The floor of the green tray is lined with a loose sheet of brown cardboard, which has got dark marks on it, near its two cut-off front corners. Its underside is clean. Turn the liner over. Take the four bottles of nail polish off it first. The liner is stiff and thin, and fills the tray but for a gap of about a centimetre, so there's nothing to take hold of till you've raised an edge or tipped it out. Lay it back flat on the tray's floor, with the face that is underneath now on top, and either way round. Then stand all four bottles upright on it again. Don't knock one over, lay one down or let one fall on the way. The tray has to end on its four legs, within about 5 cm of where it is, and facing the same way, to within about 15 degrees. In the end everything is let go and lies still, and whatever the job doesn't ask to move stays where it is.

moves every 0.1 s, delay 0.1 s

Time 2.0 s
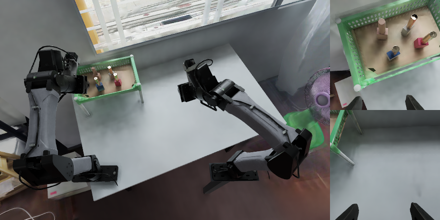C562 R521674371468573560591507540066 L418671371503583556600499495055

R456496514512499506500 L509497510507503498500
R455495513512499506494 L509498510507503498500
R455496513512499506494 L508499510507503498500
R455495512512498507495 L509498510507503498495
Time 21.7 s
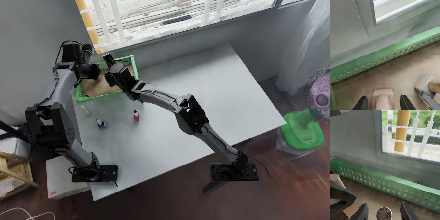C562 R432689411439530574577500564042 L419692406508578562599498490041

R500508499499500498491 L500500500501500501491
R501507499499500498488 L500500500501500501488
R501506499499500498492 L500500499500500500493
R501506499499500498470 L500499499500500500470
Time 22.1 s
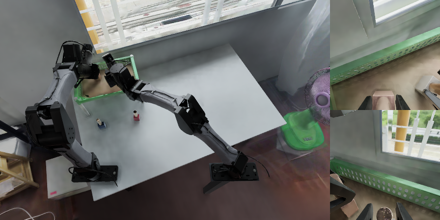C562 R432689411439530573577500564029 L419692406508578563599498490029

R501505499499500499474 L500499499500500500473
R501504499499500499486 L500499499500500500484
R501504499499500499486 L500499499500500500484
R501504499499500499486 L500499499500500500484
R501491498 L500487498
R501478498 L501476498
R502465494 L502464494
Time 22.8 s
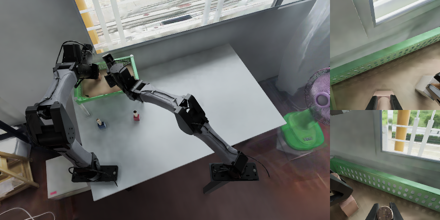C562 R432689411440531573577499564015 L419692406508578562599498490017

R502452491 L502453492
R504448483 L505452485
R506446477 L507454476
R508441472501500503490 L509455469
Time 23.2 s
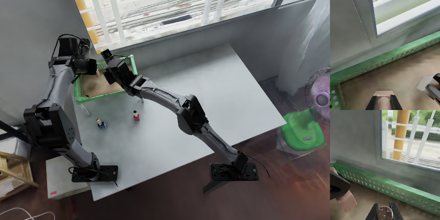C562 R433685410441537572577498564015 L420683405508578562599498490017

R510425466503500505490 L510452466
R509424473504501508490 L507460474
R510433482505502509490 L504471483
R510450492504503508490 L502482489
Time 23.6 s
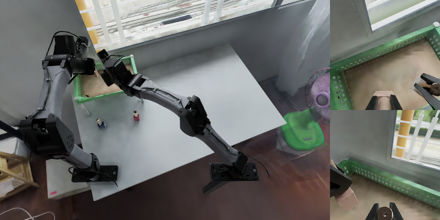C562 R433677403439538570574497567015 L422675398508578562599498489017

R509463496503504506490 L501486493
R508466497503504506490 L501485494
R508465497503504506490 L501484495
R507465497503503506490 L501484496
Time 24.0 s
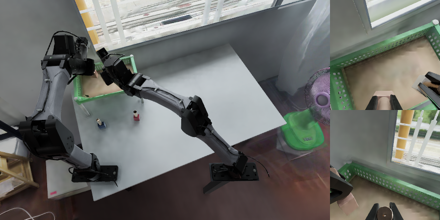C562 R433674402440537571575497566015 L422675397508579561599498490017

R506468496503502506490 L501486497503500500490
R503477496502501504490 L501491498
R500490497 L500497499
R496503499
